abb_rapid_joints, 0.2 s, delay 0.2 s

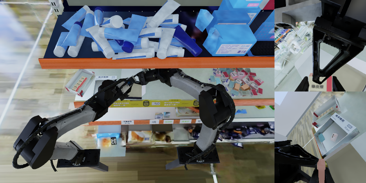R joints 28 107 77 -10 -53 13, 353 35 129, 3 92 -39, 68 -30 -67, 11. L joints -39 80 40 21 -2 28, 338 48 132, 76 -56 -32, -65 -61 -45, 38. Camera -111 25 824, 49 -3 -87, -3 -100 1
T_ROB_R: MoveAbsJ [28.3,107.3,77.3,-10.1,-52.9,12.6], vmax, fine, tool0;
T_ROB_R: g_MoveTo 11.1;
T_ROB_L: MoveAbsJ [-38.7,79.8,39.7,21.1,-1.8,28.0], vmax, fine, tool0;
T_ROB_L: g_MoveTo 37.5;

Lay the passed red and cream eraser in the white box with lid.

T_ROB_R: MoveAbsJ [28.3,107.1,77.4,-10.5,-53.2,12.9], vmax, fine, tool0;
T_ROB_R: g_MoveTo 3.3;
T_ROB_L: MoveAbsJ [-38.6,79.9,39.4,21.8,-1.8,28.3], vmax, fine, tool0;
T_ROB_L: g_MoveTo 56.0;
